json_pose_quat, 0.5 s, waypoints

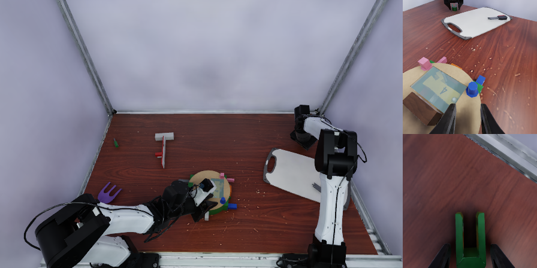R 522 -422 15, 26 -41 -87, -82 -57 2, 43. L 197 26 90, 39 -80 -47, -89 -46 5, 31. Camera -155 47 862, 66 2 -75, 1 -100 -2
{"right": {"position": [0.522, -0.422, 0.015], "rotation": [0.125, 0.860, -0.445, 0.216], "gripper": 0.043}, "left": {"position": [0.197, 0.026, 0.090], "rotation": [0.287, 0.738, -0.434, 0.430], "gripper": 0.031}}

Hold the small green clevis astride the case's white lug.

{"right": {"position": [0.525, -0.422, 0.014], "rotation": [0.126, 0.864, -0.437, 0.218]}, "left": {"rotation": [0.287, 0.738, -0.434, 0.431], "gripper": 0.032}}
